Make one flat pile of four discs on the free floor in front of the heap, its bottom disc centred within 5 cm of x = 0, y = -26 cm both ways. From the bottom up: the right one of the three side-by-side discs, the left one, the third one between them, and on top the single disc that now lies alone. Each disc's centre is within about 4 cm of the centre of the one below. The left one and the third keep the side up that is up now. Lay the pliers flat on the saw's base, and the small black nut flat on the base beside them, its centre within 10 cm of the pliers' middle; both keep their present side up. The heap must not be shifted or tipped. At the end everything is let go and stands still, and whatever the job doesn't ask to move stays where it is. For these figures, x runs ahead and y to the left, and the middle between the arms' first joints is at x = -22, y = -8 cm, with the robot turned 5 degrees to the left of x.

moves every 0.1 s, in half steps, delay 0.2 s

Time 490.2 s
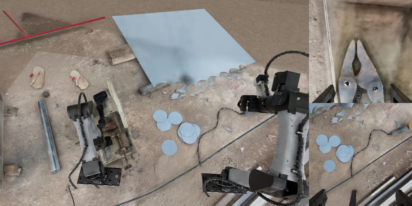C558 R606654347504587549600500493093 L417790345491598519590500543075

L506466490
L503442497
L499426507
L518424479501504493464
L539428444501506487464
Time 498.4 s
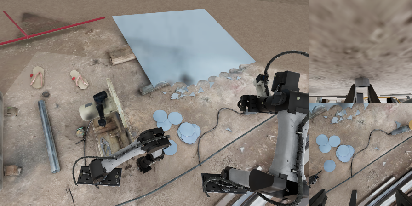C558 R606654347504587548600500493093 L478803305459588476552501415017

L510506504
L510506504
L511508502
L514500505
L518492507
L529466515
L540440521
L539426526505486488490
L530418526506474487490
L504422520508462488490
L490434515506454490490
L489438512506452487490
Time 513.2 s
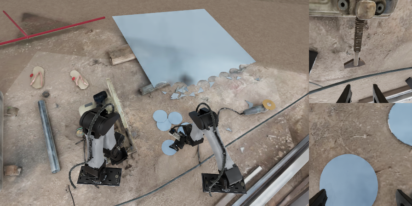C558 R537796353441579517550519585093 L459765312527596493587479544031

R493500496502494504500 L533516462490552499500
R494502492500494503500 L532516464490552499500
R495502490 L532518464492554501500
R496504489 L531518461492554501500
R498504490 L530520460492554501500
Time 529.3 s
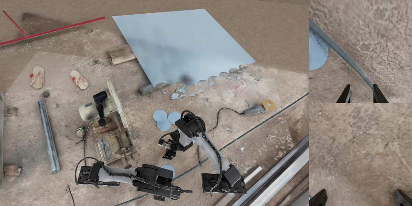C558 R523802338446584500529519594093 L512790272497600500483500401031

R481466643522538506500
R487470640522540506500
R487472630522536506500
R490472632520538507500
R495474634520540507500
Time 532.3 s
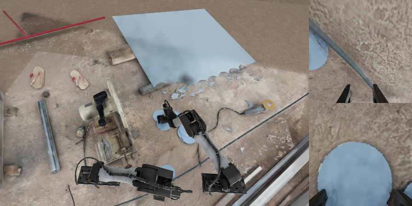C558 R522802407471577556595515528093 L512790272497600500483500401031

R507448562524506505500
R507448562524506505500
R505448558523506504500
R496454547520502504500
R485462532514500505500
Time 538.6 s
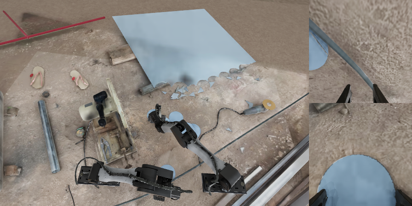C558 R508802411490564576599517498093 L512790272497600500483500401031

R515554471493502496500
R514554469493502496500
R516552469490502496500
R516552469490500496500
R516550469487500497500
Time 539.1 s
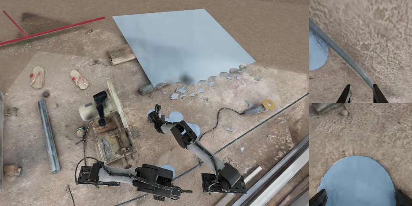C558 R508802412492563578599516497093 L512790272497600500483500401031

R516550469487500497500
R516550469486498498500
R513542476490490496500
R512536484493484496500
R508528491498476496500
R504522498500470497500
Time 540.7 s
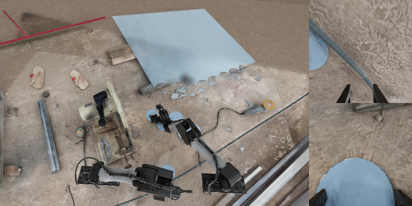C558 R506802414453555569587516546093 L512790272497600500483500401031

R515564455484464494500
R511578435477478490500
R502580425472488489500
R496578419472490489500
R487576414472490489500
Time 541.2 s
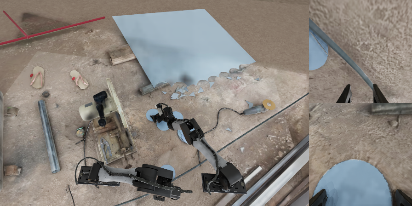C558 R506802416439552560576516563093 L512790272497600500483500401031

R483574410472492489500
R478574409470492489500
R478572409470492489500
R487572417467492489500
R490572420467492489500
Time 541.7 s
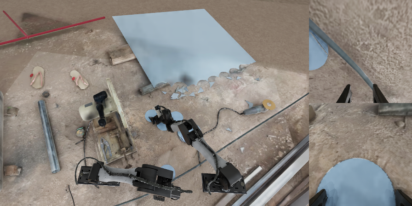C558 R503802412438550561575514565093 L512790272497600500483500401031

R492572421467494489500
R493572420467494489500
R493572420467492489500
R493572422467492489500
R493574422467492489500
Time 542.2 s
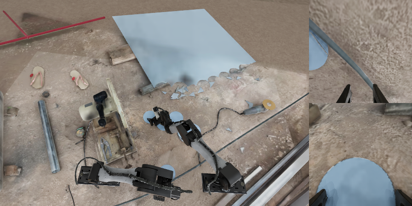C558 R499802409438550561575514565093 L512790272497600500483500401031

R493572420467492487500
R495572421465492488500
R499574425465492488500
R504572432468492488500
R507572432468492488500
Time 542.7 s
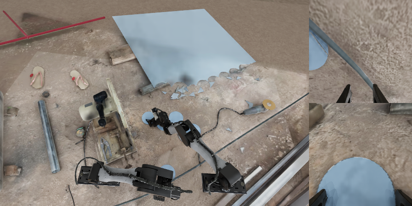C558 R497802407438550560575514565093 L512790272497600500483500401031

R507572432468492488500
R507574432468492488500
R507572434468492488500
R507572434468492488500
R507572434468492488500
R511560460471482488500
R516548485475470489500
R515546486477460490500
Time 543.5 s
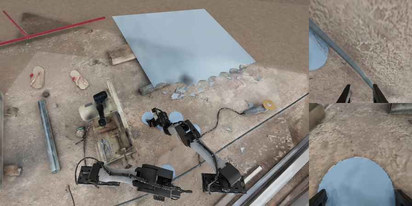C558 R497802407438550560574514566093 L512790272497600500483500401031

R521548482481458491500
R526562459478470489500
R519574439474482488500
R511576427474490488500
R506574420474492488500
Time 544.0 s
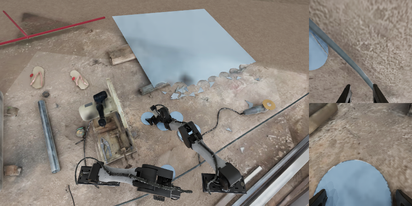C558 R495802409428552546561516578093 L512790272497600500483500401031

R500572415474492488500
R495570411471494488500
R497570418469496486500
R499570419469496486500
R500570421469494486500
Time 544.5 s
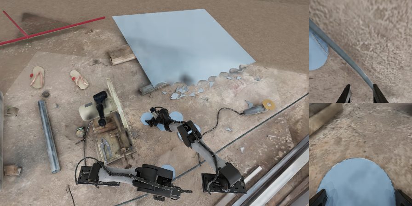C558 R494802406427551546559514579093 L512790272497600500483500401031

R502570419468494488500
R502570422467494487500
R503570420467494487500
R502570419467494487500
R500570418467494487500
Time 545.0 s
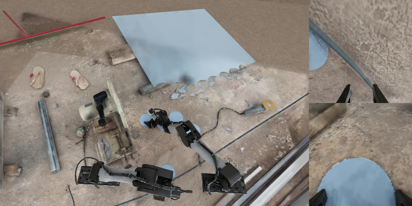C558 R492802403427550546560513579093 L512790272497600500483500401031

R503570420467494487500
R506570426467494487500
R509570428467494487500
R511570430467494487500
R512570431467494487500
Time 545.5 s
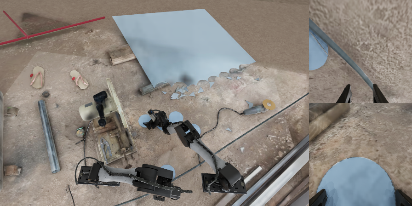C558 R490802401427550546559514579093 L512790272497600500483500401031

R512570431467494487500
R511570433468494485500
R511570433467494487500
R511570433467494487500
R509554450475496489500
R508536470482498493500
R506520487493498496500
R505504504500500500500
R508498507
R512488511
R514468512
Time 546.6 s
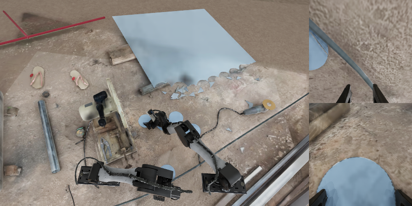C558 R490802401427550546559514579093 L512790272497600500483500401031

R514448512
R531452514494490489500
R546458524493482483500
R564460530494474479500
R578462529493470475500
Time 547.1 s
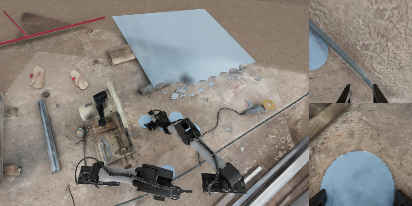C558 R493802398428556541558516580093 L512790272497600500483500401031

R586462517493468475500
R584460507491464476500
R560460502496468483500
R551456499496470489500
R547454501499474492500
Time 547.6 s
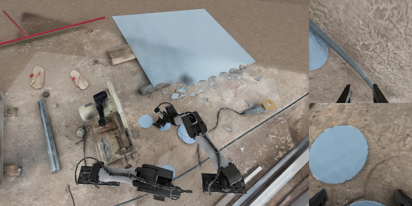C558 R509802400433570525549516586093 L512790272497600500483500401031

R546452503498476493500
R542450507500480494500
R539452510500484497500
R532452512501486498500
R524452513502486501500
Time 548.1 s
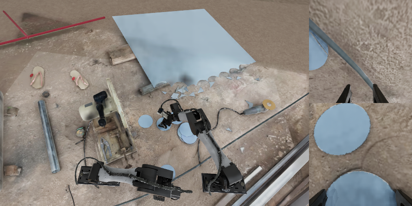C558 R518802397436576513539517590093 L512790272497600500483500401031

R519450514503488503500
R520450517503490503500
R520450520504492501500
R520448523504492501500
R516448524506494502500
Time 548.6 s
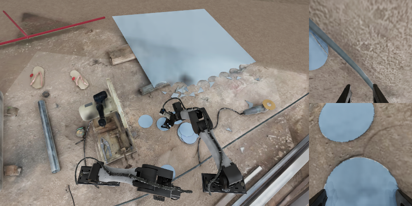C558 R523802395437577507534519592093 L512790272497600500483500401031

R509448526507494504500
R505448528506496505500
R502448528506496505500
R501448530506498505500
R501448530508498507500
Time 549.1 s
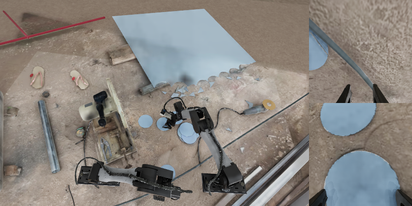C558 R525802394438578505532520593093 L512790272497600500483500401031

R498452533509498505500
R497464524509498505500
R498486509
R498504496
R501512490
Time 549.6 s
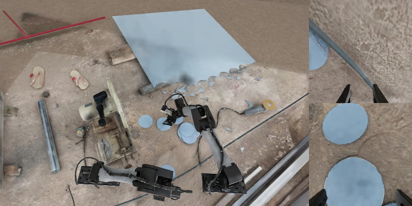C558 R525794399436577508531517593093 L512790272497600500483500401031

R501512490
R502512491
R500510494
R500506497
R500506497
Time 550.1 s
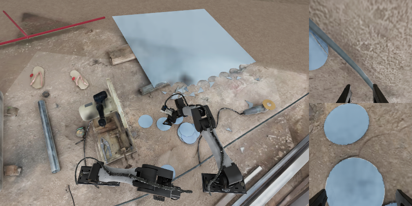C558 R525794398436576507531517594093 L512790272497600500483500401031

R500506497
R500506497
R501506496
R503506497
R503506497
R503506497
R501506496
R501506496
R501506496
R503506497
R504520501498502499500
R507536504497504500500
R506544505
R506542502
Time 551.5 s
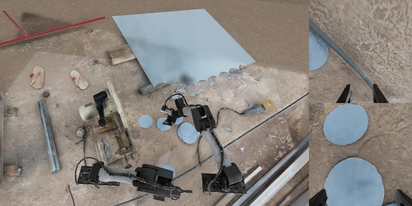C558 R525795398436576508531517594093 L512790272497600500483500401031

R506528502
R505518507
R502510510
R503510508
R508516497495504496500
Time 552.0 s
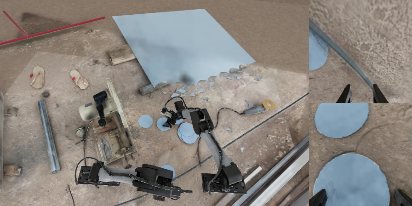C558 R525802398436576508531517594093 L512790272497600500483500401031

R511522488493504496500
R514532472487504494500
R514544457482506493500
R512544447481506491500
R511546435480504493500
R512546428478506489500
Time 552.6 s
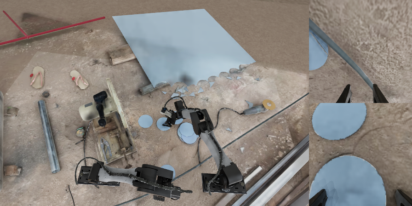C558 R525802399435575509531516594093 L512790272497600500483500401031

R507544416474506488500
R505544409471506488500
R502542406471504488500
R499542406472504486500
R499542404472504486500
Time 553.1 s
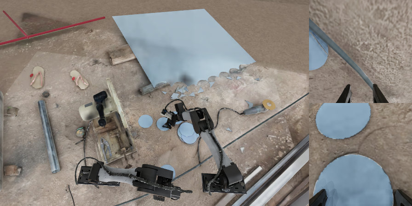C558 R524803396434574512531513594093 L512790272497600500483500401031

R498540402471504488500
R498540405471504488500
R499538406474502488500
R499538406474502488500
R498538405472502486500
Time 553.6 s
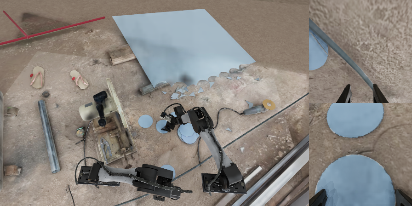C558 R523803390434574512532513594093 L512790272497600500483500401031

R498536408472502486500
R503536418474504488500
R504536419474502488500
R506536420474502488500
R507536419472502486500
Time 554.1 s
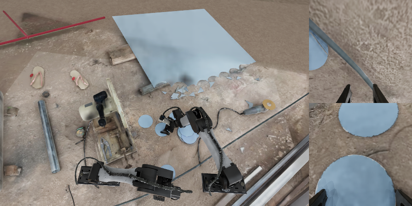C558 R521803384434574512532513594093 L512790272497600500483500401031

R507536422471502488500
R507536422472502486500
R507536422472502486500
R507536416472502486500
R507536422471502488500
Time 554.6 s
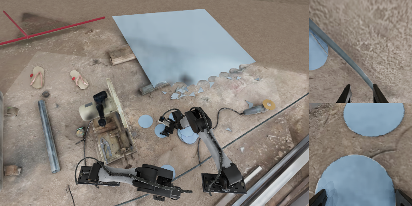C558 R520803381434574512532513594093 L512790272497600500483500401031

R509534428471502488500
R513534434472502486500
R513536434472502486500
R513534434472502486500
R513534434472502486500
R513536434472502486500
R513536434471502488500
R513534434471502488500
R521528460476514487500
R529522488482528490500
R528528474478526489500
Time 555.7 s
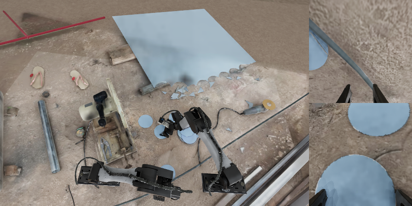C558 R519803380434574512532513594093 L512790272497600500483500401031

R526532459476522487500
R522534445476516485500
R518536434475512483500
R514536427475510483500
R509534423473508485500
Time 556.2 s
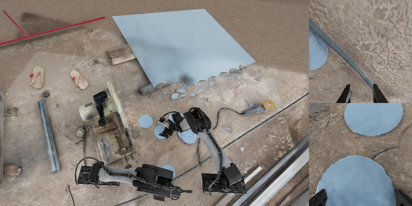C558 R519803379434573516539515591093 L512790272497600500483500401031

R506534417475506486500
R503534415475506486500
R500532415475506486500
R498532414474504488500
R498532414475504489500
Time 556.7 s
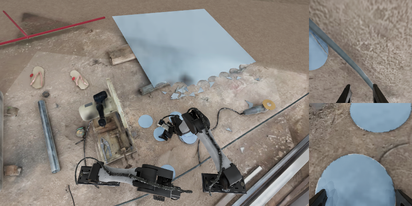C558 R518803374436575518541513590093 L512790272497600500483500401031

R500530415475504489500
R500530415475504489500
R500530415475504489500
R500530418476504487500
R500530418476502487500
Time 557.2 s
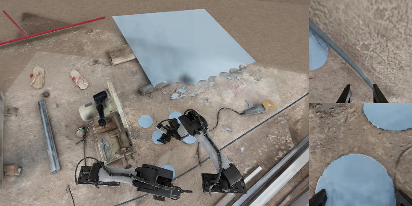C558 R515803368436575518542514590093 L512790272497600500483500401031

R500528418476502487500
R500528418476502487500
R501528416478502489500
R502528419478504489500
R507526432478504489500
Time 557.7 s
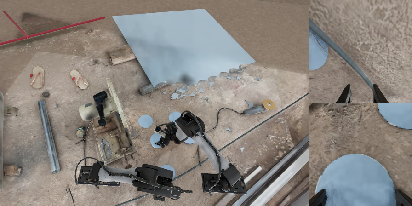C558 R512803361437575518542513590093 L512790272497600500483500401031

R507526434478504489500
R510526437478502489500
R510526434478502489500
R509526438478500489500
R509526438478500489500
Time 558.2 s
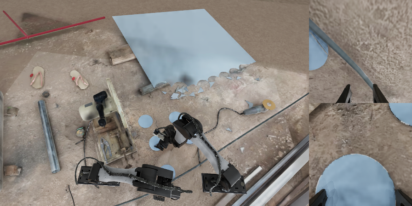C558 R510803357437575519542513590093 L512790272497600500483500401031

R509526438478500489500
R508526433478500489500
R510526437478500489500
R512526444478500489500
R515526449478500489500
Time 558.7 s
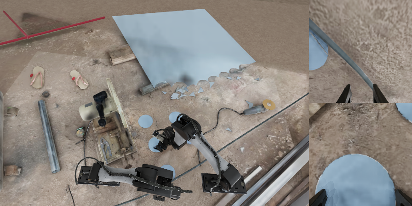C558 R509803354437575519542513590093 L512790272497600500483500401031

R517526451478500489500
R517526451478500489500
R517526451478500489500
R517526451478500489500
R517526451478500489500
R517526451478500489500
R523526462479502490500
R528526471479504490500
R523526459479504490500
R518528446478502489500
R513526437479502490500
R510526431479502490500
R504524429482502490500
R501524429482502490500
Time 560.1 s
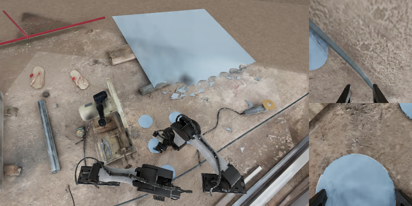C558 R508803352437575518542514589093 L512790272497600500483500401031

R502524430482502490500
R502524430482502490500
R503524433482502490500
R503524433482502490500
R503522436482502490500
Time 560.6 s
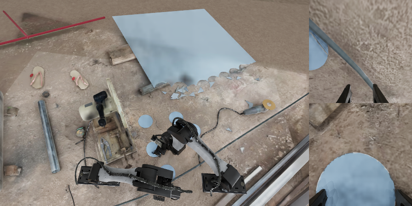C558 R505803345436575518542514590093 L512790272497600500483500401031

R503522436485504490500
R501522438485504490500
R501522438485502490500
R502522440485502490500
R504522440485502490500
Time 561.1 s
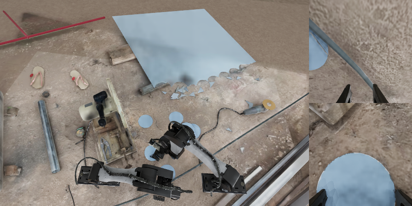C558 R502803338437575517542515590093 L512790272497600500483500401031

R504522440485502490500
R503522439487502491500
R509522450487502491500
R510522453487502491500
R511522457488502489500
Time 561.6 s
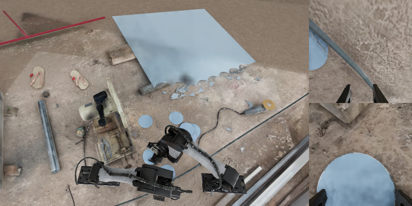C558 R499803332437576516541516590093 L512790272497600500483500401031

R510522455488502489500
R511522457489502491500
R513522458489502491500
R511522460489500491500
R511520460489500491500
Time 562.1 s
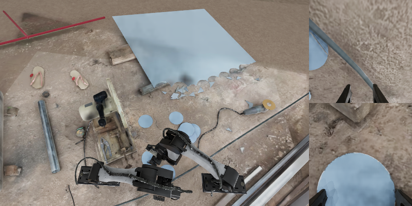C558 R498803328437576516542516590093 L512790272497600500483500401031

R513520464489500491500
R515522468489500491500
R517522472489500491500
R517520475489502491500
R517520475489502491500
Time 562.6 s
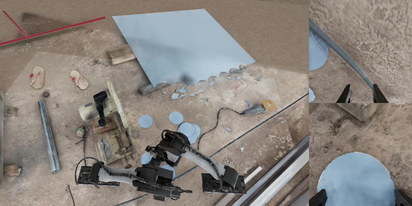C558 R497803326437576516541516590093 L512790272497600500483500401031

R518522473489500491500
R518522473489500491500
R517520475489500491500
R515520476491500492500
R517518478491500492500
R517518478491498492500
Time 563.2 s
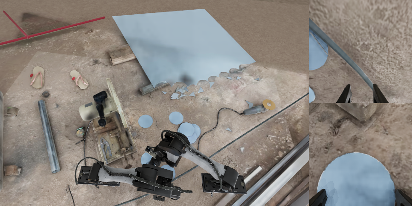C558 R497803326437576516542516589093 L512790272497600500483500401031

R517518478491498492500
R517518478491498492500
R509510492495500496500
R503502508500500500500
R505492512
R510482516
R511464515
R505440518
R512446550503506500500
R505452592509514505500
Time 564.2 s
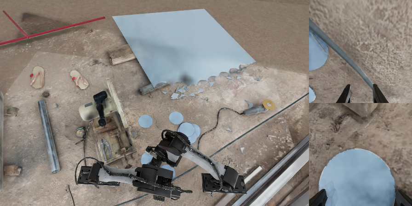C558 R499802324440579513542518589093 L512790272497600500483500401031

R499458626513520509500
R490458611516516509500
R493458608516512509500
R500460609518512507500
R507462620516514506500
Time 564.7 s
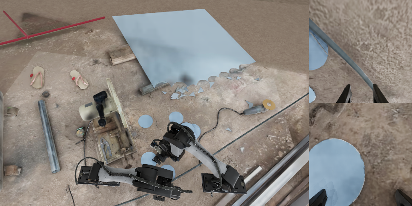C558 R508802332445583513552521583093 L512790272497600500483500401031

R506462612519514506500
R510464610517514505500
R516464609517512505500
R521464622517514502500
R519464612517514502500
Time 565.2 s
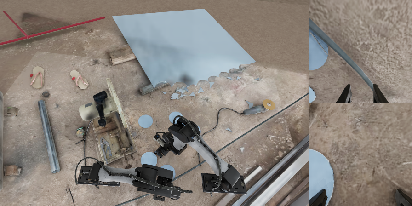C558 R512802344447583518559521578093 L512790272497600500483500401031

R523466610517512502500
R527466609517512502500
R531466620517514502500
R526466607517512502500
R528466607519512503500
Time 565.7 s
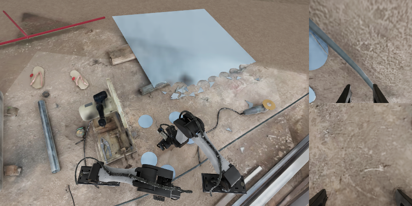C558 R519802357450584522567521571093 L512790272497600500483500401031

R531468604519510503500
R536468614519512503500
R531468601519510503500
R538472600517510502500
R542476595514508502500
